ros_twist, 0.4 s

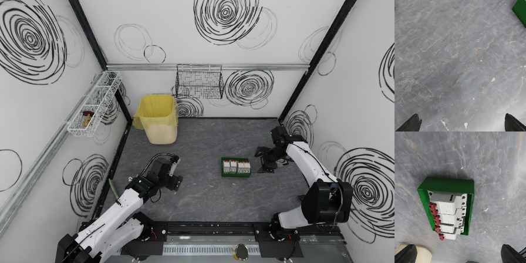R 282 -251 147, 13 33 -94, -99 5 -12, 81. L 222 176 135, 55 -32 -77, -49 -87 1, 81. Camera -130 64 888, 65 0 -76, 0 -100 0

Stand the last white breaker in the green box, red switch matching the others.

right_twist: {linear: {x: -0.017, y: -0.027, z: 0.016}, angular: {x: -0.01, y: -0.05, z: -0.03}}
right_gripper: {position: 0.080}
left_twist: {linear: {x: 0.000, y: 0.000, z: 0.000}, angular: {x: 0.00, y: 0.00, z: 0.00}}
left_gripper: {position: 0.080}
